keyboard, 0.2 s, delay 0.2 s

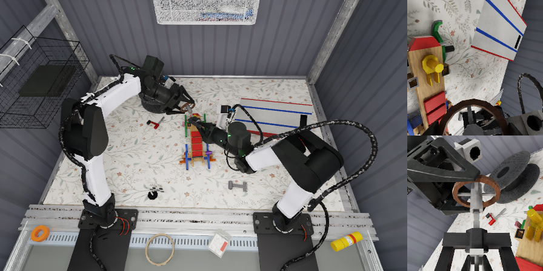R -26 664 502, -76 10 64, 50 72 48, 10. L -72 643 576, 78 63 2, 62 -78 10, 62. Camera 818, -1 83 56, 100 1 0

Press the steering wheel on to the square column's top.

R> x10 L> d2 s1 x40
